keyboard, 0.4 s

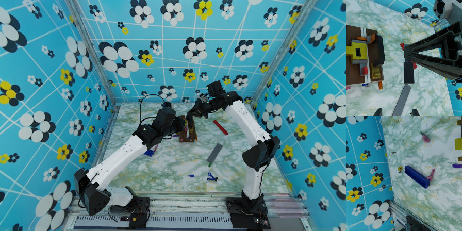R 84 588 511, -77 61 16, 60 79 -13, 4. L 34 573 436, 53 54 66, 79 -59 -15, 28. Camera 883, -1 77 64, 100 1 0

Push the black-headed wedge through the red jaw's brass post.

R> f16 s1 k1 x4 L> d4 f4 w4
